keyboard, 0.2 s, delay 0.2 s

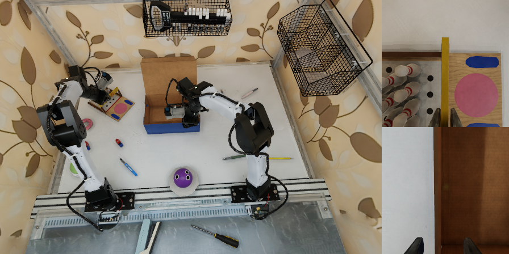R -31 800 457, -29 96 -1, -5 -1 100, 40. L -430 815 613, 26 87 42, 85 0 -53, 11. Camera 889, -1 88 48, 100 1 0

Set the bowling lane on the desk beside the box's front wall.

R> d1 r11 s1 L> d1 r1 x11
